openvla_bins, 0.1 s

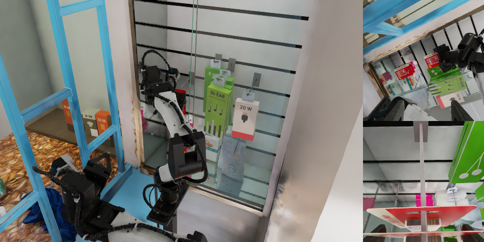R -27 -83 1134, 37 -1 93, 90 25 -35, 82. L -229 122 840, 15 -55 82, 44 -71 -55, 53. Camera 847, 0 -85 -53

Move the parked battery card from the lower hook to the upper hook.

128 128 128 128 128 128 255 128 128 128 128 128 128 146
